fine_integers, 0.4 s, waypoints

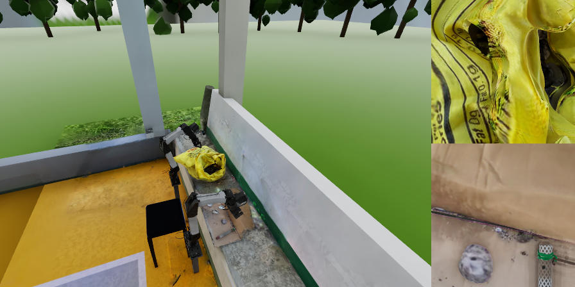R 328 -329 196, 28 26 -93, 24 -95 -19, 93. L 280 398 325, 49 -1 -87, -3 -100 -1, 95. Camera -127 -1185 1433, 28 78 -56, 94 -34 0
32809,-32905,19623,-28555,-3127,-4522,9349,27957,39785,32482,30369,-472,8029,9451

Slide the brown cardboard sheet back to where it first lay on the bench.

27869,-25542,27012,-29853,-2022,-5924,9460,27952,39778,32480,30366,-476,8023,9460
